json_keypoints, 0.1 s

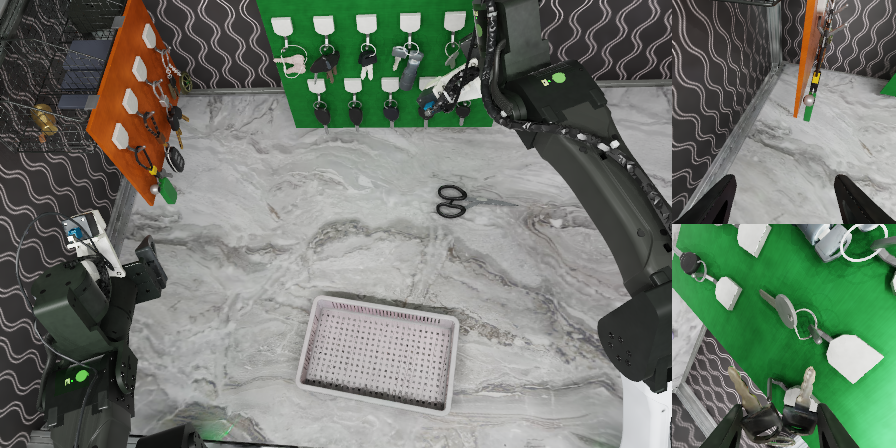R 564 -118 296, 85 0 -52, 45 51 73, 49. L 279 399 217, 86 27 -44, 31 -95 0, 68. Camera -3 -1 868, 44 13 -89, 7 -99 -11
{"right": {"points": [462.1, -118.3, 358.9, 548.8, -135.9, 270.9, 579.9, -100.9, 321.4]}, "left": {"points": [176.6, 365.7, 269.8, 292.8, 357.0, 217.2, 265.8, 440.4, 216.9]}}

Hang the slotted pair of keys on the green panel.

{"right": {"points": [463.2, -117.6, 356.6, 550.2, -134.1, 269.3, 580.0, -100.8, 317.3]}, "left": {"points": [176.5, 365.8, 269.7, 292.6, 357.4, 217.1, 265.6, 440.5, 216.7]}}
